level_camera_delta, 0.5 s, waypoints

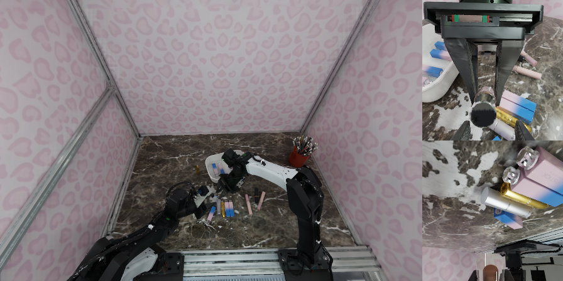R 35 788 347, -55 77 -33, 52 0 -85, 23. L -5 771 313, 81 38 45, 50 -3 -87, 42. Camera 893, 0 75 66, 100 1 0

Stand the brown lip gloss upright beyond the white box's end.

R500500500501499500495 L515493518506497497501
